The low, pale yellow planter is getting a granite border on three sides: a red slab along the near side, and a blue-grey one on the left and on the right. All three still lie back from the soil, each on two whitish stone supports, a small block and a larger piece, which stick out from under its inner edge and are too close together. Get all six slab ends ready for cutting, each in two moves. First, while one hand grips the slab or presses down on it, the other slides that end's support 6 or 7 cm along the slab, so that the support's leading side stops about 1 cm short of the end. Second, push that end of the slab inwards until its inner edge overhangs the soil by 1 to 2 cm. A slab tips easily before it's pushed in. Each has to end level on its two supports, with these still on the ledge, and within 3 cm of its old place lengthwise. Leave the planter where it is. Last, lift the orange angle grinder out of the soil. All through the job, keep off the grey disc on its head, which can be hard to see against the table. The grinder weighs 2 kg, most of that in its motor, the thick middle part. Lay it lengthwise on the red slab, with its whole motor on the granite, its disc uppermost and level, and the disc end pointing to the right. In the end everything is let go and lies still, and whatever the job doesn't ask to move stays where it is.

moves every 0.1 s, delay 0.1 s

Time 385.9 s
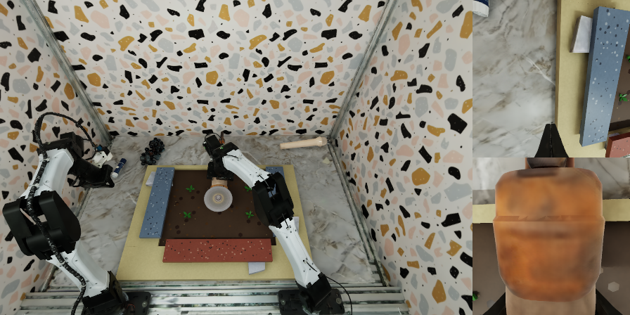C550 R481707398487594530599514501062 L386681369524595519597475501000

R496478508506500503490
R493469511508500505490
R491459515510500506490
R491460515510500506490
R491460514510500506490
R491460514510500506490
R491460514510500506490
R491460514510500506490
R491460514510500506490
R494459511510498506490
R495460509510497506490
R495459507511495507490
R495459504510494507490
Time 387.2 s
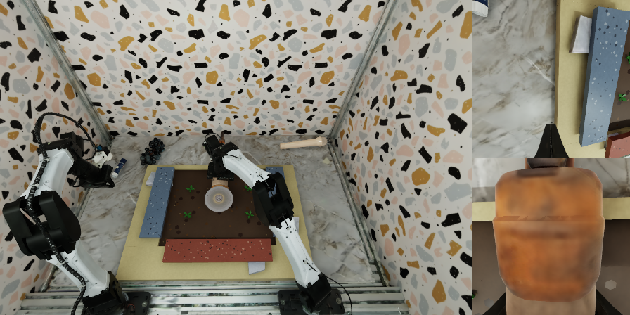C550 R482707397488595530599512502062 L386681369524595519597475501000

R496458502510494507490
R496457501509493507490
R496457502509493507490
R494456504510494508490
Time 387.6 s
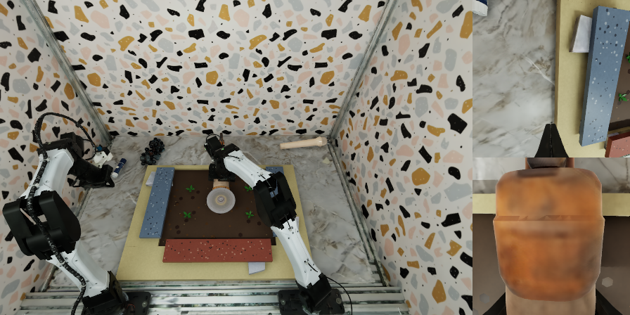C550 R483707395487595529599512505062 L386681369524595519597475501000

R493456507510496509490
R492456508510497509490
R492455509510498509490
R491455509510498509490
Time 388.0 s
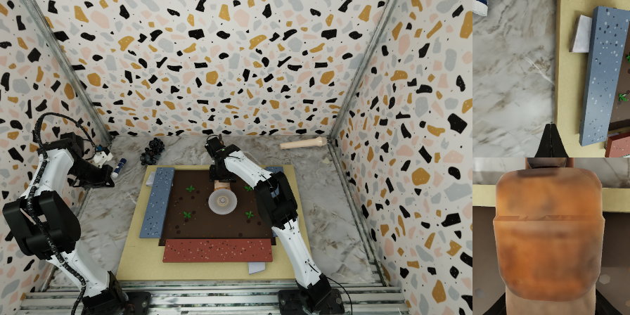C550 R483708394487595528599511508062 L386681369524595519597475501000

R491456510510498509490
R491457511511499509490
R491460512511500508490
R493467512509500506490
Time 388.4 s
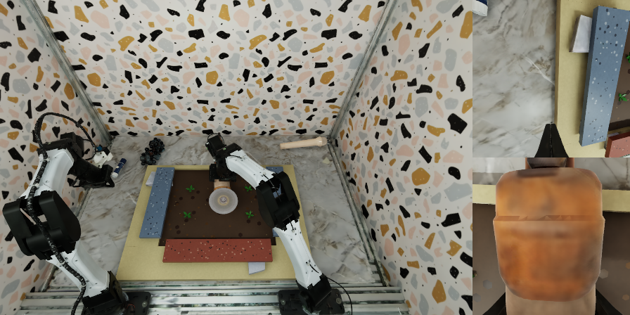C550 R483703394484594530599514510062 L386681369524595519597475501000

R494479511507500505490
R495493509504500503490
R496502507
R497504505
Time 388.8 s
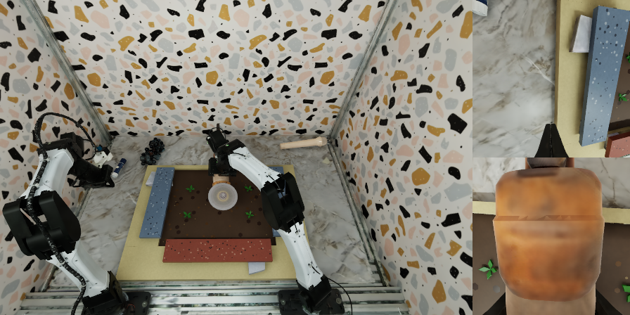C550 R482696396480591535598518511062 L386681369524595519597475501000

R496504504
R496504504
R499496499499496499490
R502489494497492498490
R507482488494487496490
R511479481492484494490
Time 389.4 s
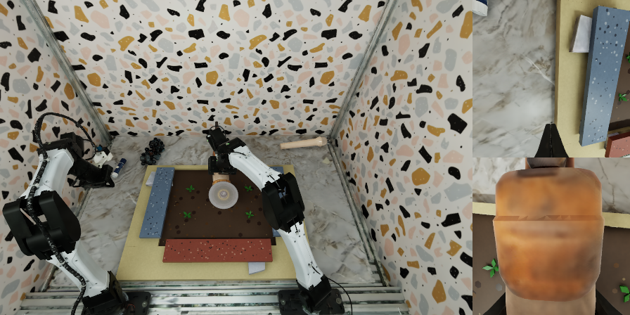C550 R482692396478591536597518515062 L386681369524595519597475501000

R514483472489481492490
R514490464487479491490
R513498453487476492490
R510503444488473493490
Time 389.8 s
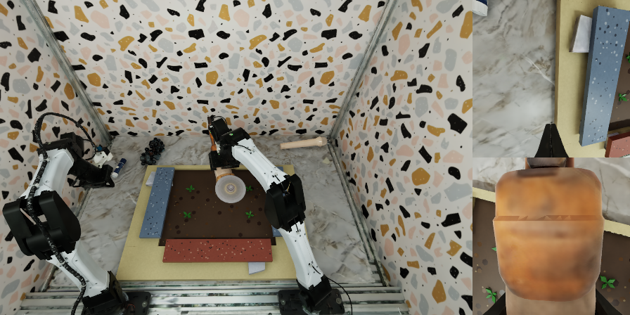C550 R484683393476592530594514533062 L386681369524595519597475501000

R507504436490470494490
R506500432492469496490
R500496432494468498490
R494495433495467501490
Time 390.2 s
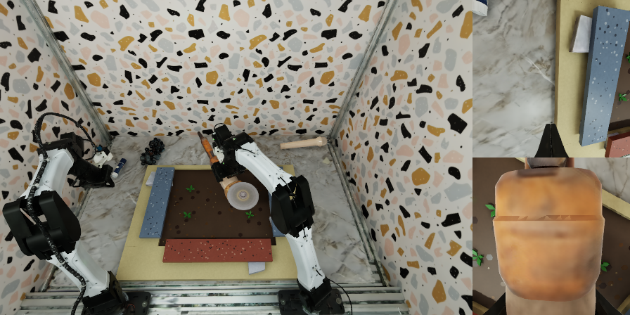C550 R488685381476595520585510552062 L386681369524595519597475501000

R492499434494467501490
R494506434493467500490
R498512433491468498490
R501516432490468497490
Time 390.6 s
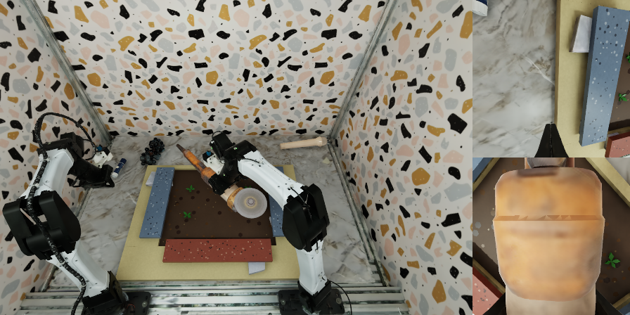C550 R485680366469594516565509575062 L386681369524595519597475501000

R502517431489469496490
R502516430489469496490
R502515429489468496490
R503516428488468496490
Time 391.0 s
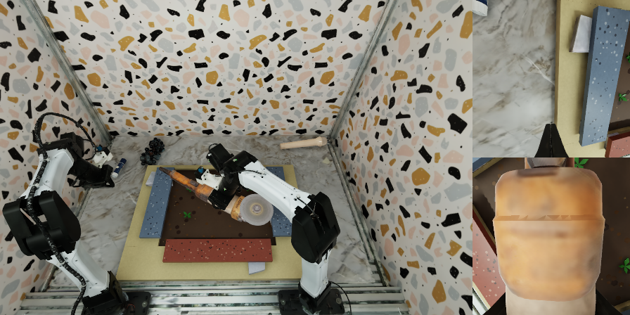C550 R484680352468594509541506591062 L386681369524595519597475501000

R505518427487468495490
R507521430486470494490
R509522442485477493490
R512526447485483492490
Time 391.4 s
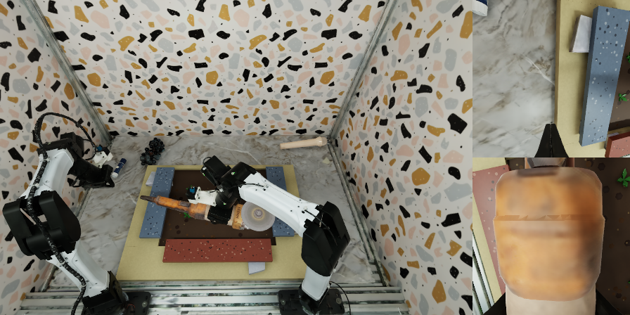C550 R481678338466594502513503599062 L386681369524595519597475501000

R514528451485488492490
R515530451485491491490
R515528455484492491490
R513527459485494491490
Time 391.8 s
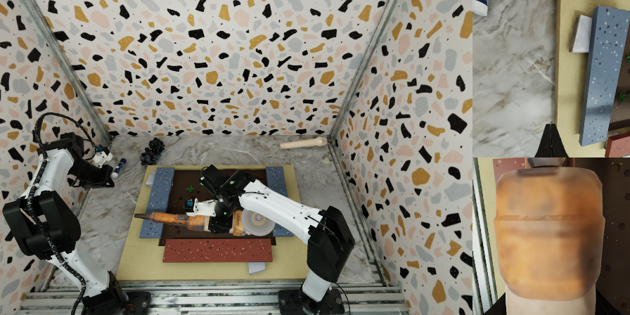C550 R481680330466594498502503600062 L386681369524595519597475501000

R513526463485496492490
R514527465485498492490
R515527465485498491490
R515528464485498491490
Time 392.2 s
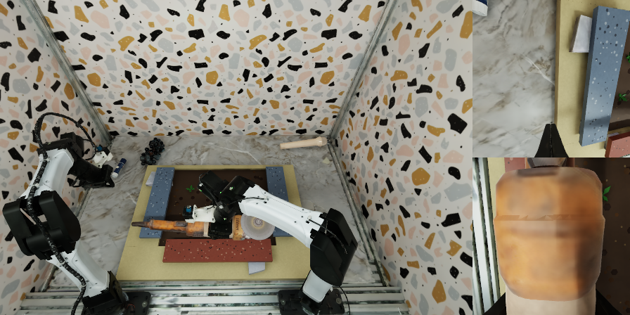C550 R481681327466594497499502600062 L386681369524595519597475501000

R514528464485499491490
R515527467485500491490
R515525470485500490490
R515524473485500490490
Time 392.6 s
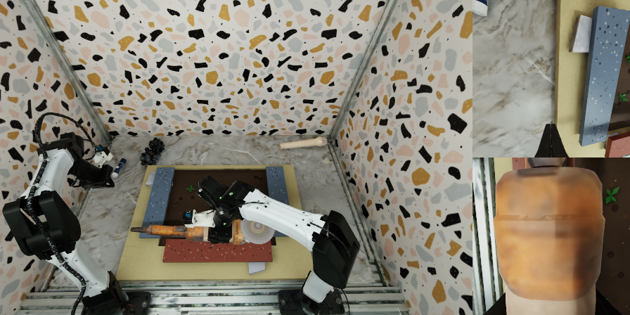C550 R481683324466594497498503600062 L386681369524595519597475501000

R515523474485500490490
R516523474485500490490
R516523474485500490490
R516522475486499490490
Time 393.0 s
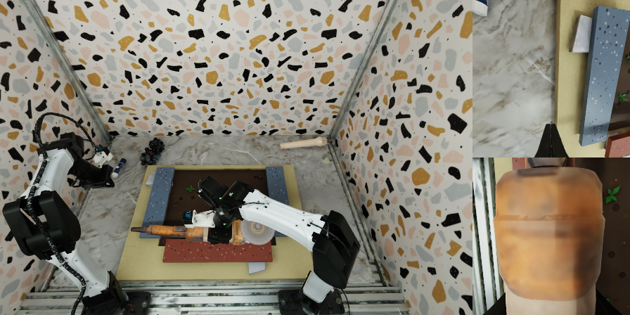C550 R481683324466594496499504600062 L386681369524595519597475501000

R514519477487499491490
R512515482489499492490
R509512488492500494490
R508511493494500495490
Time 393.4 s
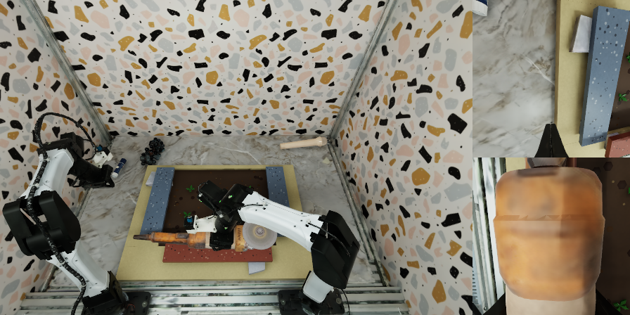C550 R483686319469594489498511599062 L386681369524595519597475501000

R506509496496500495490
R505506497497500496490
R505503498
R503499499
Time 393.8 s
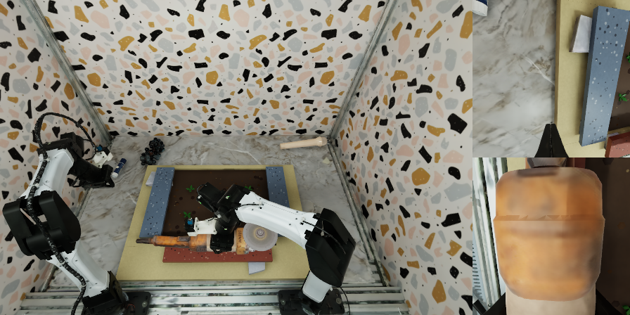C550 R484688318473595485498515599062 L386681369524595519597475501000

R502498499
R502498499
R501498499
R500498500
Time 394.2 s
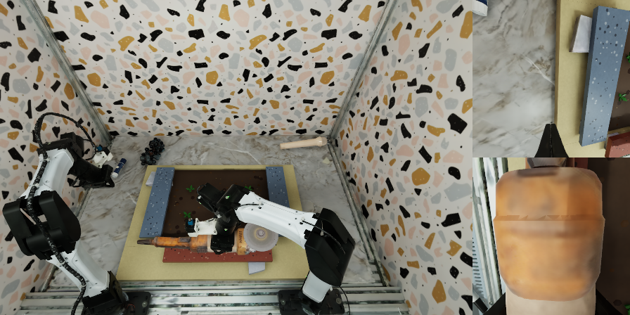C550 R484689318474595485498515599062 L386681369524595519597475501000

hold
R500498500
R499505500
R499512501
R499518501
R500521501
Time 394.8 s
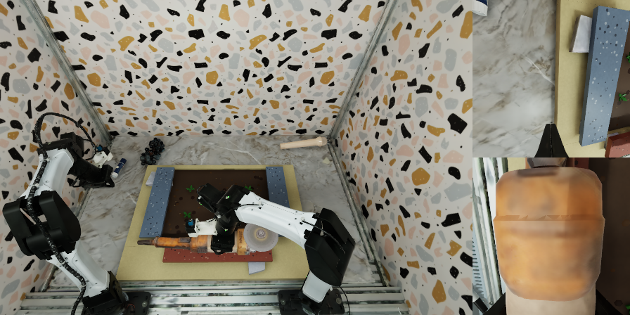C550 R484690318474595485498515599062 L386681369524595519597475501000

R500519501
R498517501
R497516502
R497515502
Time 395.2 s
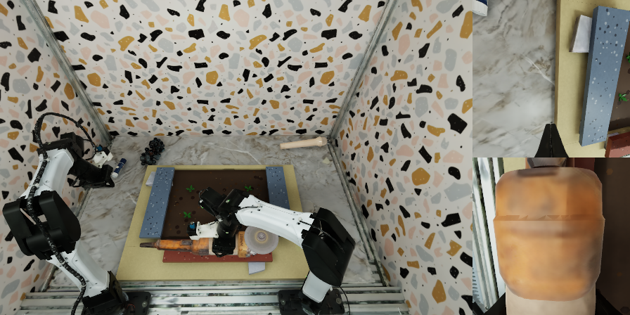C550 R485693317474595484498516599062 L386681369524595519597475501000

R498516502
R499517501
R499517501
R499514501
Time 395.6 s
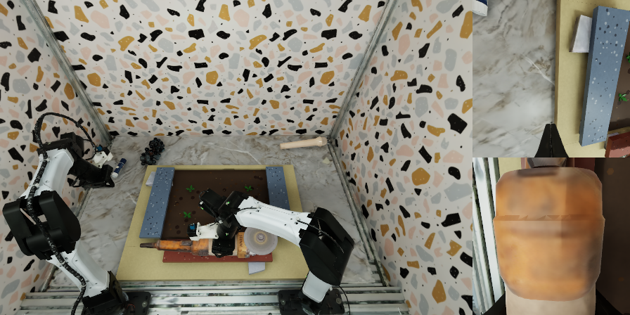C550 R484696318473595485498515599062 L386681369524595519597475501000

R499511501
R499508501
R499507501
R500508501
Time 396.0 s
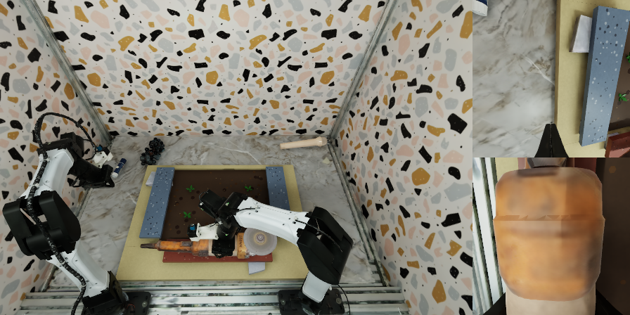C550 R484697318473595485498515599062 L386681369524595519597475501000

R500508500
R500507500
R500506500
R500506500
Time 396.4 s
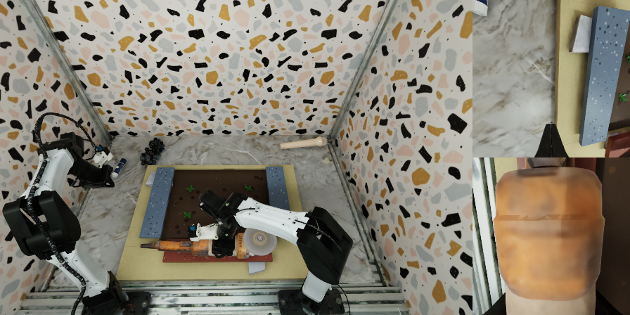C550 R484697318473595485498515599062 L386681369524595519597475501000

R500506500500500500533
R500506500500500500533
R502506501500500499527
R512510499500501493500
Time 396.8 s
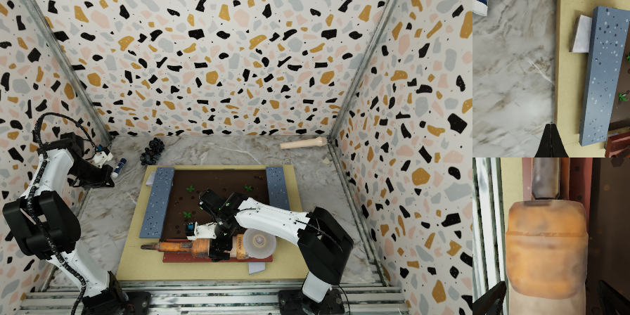C550 R480696318465592485496515599093 L386681369524595519597475501000

R516512498500501490500
R516512498500501490500
R516512499500501491500
R513503501500501493500
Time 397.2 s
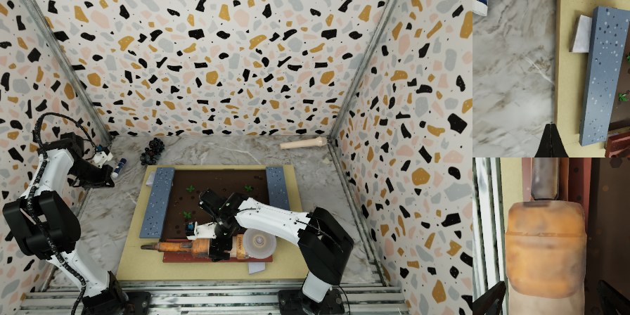C550 R481696318467593485497515599093 L386681369524595519597475501000

R510493501499501495500
R508480502499500496500
R504468505
R502461506
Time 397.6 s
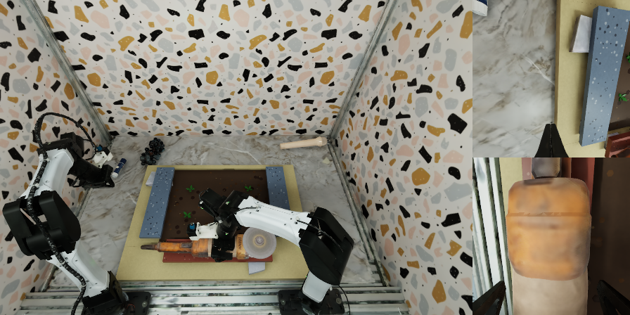C550 R484694318472595485499516599093 L386681369524595519597475501000

R504461504
R505456502
R505451502
R504456502
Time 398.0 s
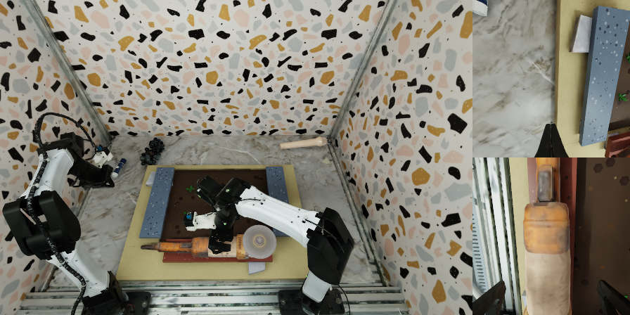C550 R482678321471595486499514599093 L386681369524595519597475501000

R505466500
R507486498497499496500
R507499497497499496500
R505504498498499497500
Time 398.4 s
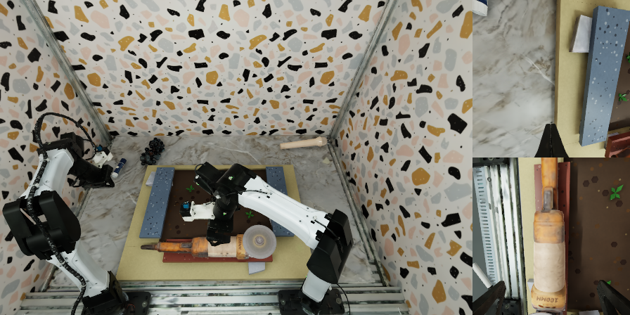C550 R483669321470595487499514599093 L386681369524595519597475501000

R502503500
R501503501
R500503501
R500503501
